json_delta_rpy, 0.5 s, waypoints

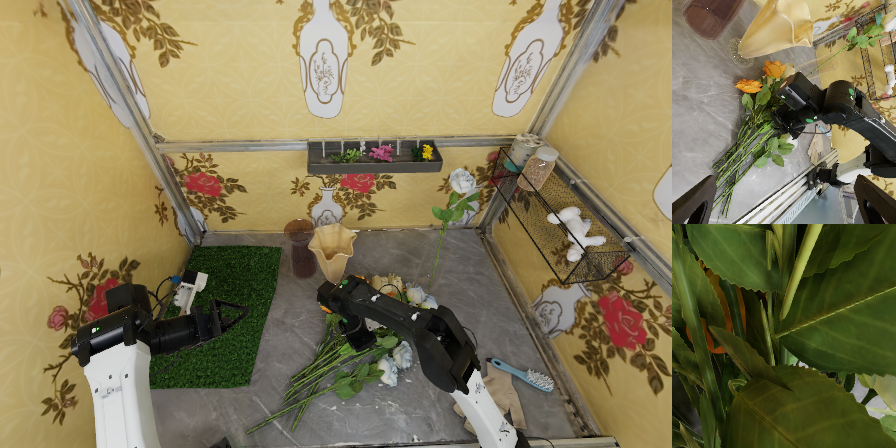R 271 -18 38, -16 -18 -97, -87 -44 23, 4. L 238 270 306, 49 -72 -49, -14 -62 77, 94. Camera -50 62 877, 70 -2 -72, -3 -100 0

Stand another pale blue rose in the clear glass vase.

{"right": {"position": {"x": 25.8, "y": -47.8, "z": 173.0}, "rotation": {"roll": -8.1, "pitch": -27.0, "yaw": 15.0}, "grip": 0.00}, "left": {"position": {"x": -0.1, "y": -0.1, "z": -0.1}, "rotation": {"roll": 0.0, "pitch": 0.0, "yaw": 0.1}}}
